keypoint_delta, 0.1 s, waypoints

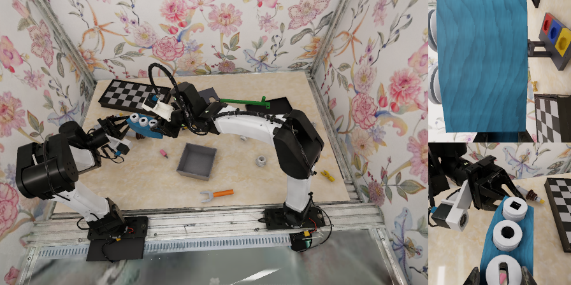R -214 609 457, -87 47 17, 19 0 98, 36. L -331 657 510, 76 3 64, -1 100 -3, 24. Camera 834, -2 85 53, 100 3 0

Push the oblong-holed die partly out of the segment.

R501486502499484539485482468 L499504498497478505497527504
